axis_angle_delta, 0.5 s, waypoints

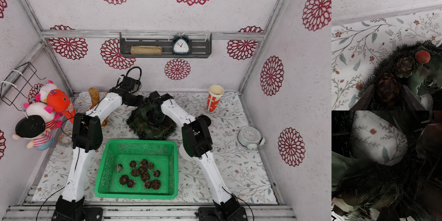R 430 1 49, 4 27 -96, -23 -93 -27, 0. L 585 88 89, 52 -30 -80, -32 -94 15, 39. Camera -140 -56 873, 65 -1 -76, 0 -100 1

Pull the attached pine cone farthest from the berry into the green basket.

right position: -0.8 -0.8 -2.8; rotation: -0.77 0.63 -0.05 4.0
left position: 0.2 0.0 6.0; rotation: -0.30 -0.95 -0.06 6.7; gripper: 0.0
